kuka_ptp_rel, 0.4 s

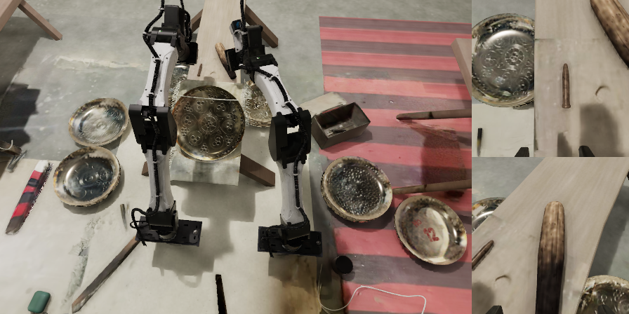R joints 20 128 122 -27 -7 -4, 589 34 384, 74 40 -55, 47 -88 0, 60. L joints 0 126 135 -62 2 2, 552 197 391, 60 -3 -80, -4 -100 1, 32. Camera -194 -21 1106, 46 2 -89, 8 -100 2

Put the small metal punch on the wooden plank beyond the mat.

END
